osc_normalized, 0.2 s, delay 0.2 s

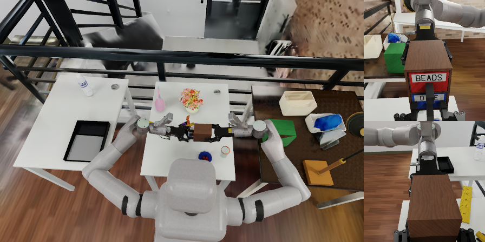R 375 -84 338, 2 96 -27, 100 -2 -1, 60. L 377 2 316, -2 -98 -20, -100 1 1, 34. Camera -130 26 1279, 52 3 -85, 5 -100 0

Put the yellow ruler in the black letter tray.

[0.027, -0.010, -0.020, 0.000, -0.002, -0.025, -0.31, 0.044, 0.157, -0.040, 0.004, 0.021, 0.084, -1.00]
